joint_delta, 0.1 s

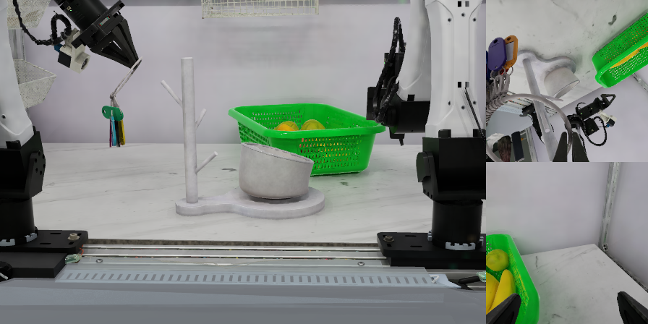R joints 7 100 25 72 22 2, 423 -317 154, 96 -27 -5, -27 -96 -1, 92. L joints -4 77 79 -76 37 -78, 254 183 247, 17 -62 -77, 88 -25 40, 4. Camera -806 -67 321, 97 6 -23, 6 -100 -1

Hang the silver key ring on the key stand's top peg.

L495474503507535445496
